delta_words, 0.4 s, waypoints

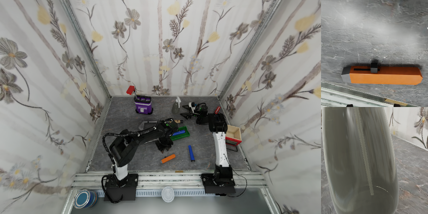R 214 862 661, -96 2 29, 29 6 95, 96. L 38 809 276, 10 97 -24, 92 0 40, 34. Camera 897, 1 78 63, 100 -1 0

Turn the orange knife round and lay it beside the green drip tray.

R right 8 up 38 near 12 tipaway 3 ccw 4 open 1 L right 2 down 13 near 3 tipaway 0 open 1
